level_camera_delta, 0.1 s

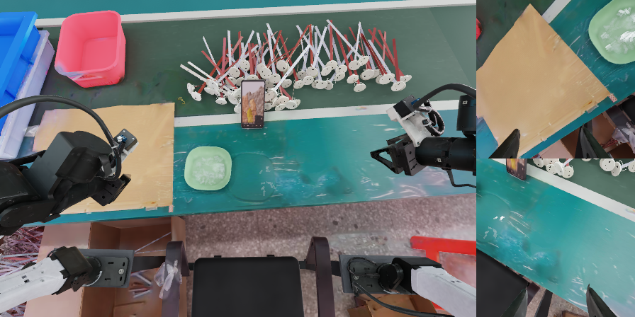R 341 506 229, -33 83 45, 85 6 52, 54. L -280 511 180, 1 86 51, 76 33 -56, 58. Camera 730, 0 93 37, 100 0 0

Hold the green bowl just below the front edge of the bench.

R468514499504481506491 L528519492505509509492
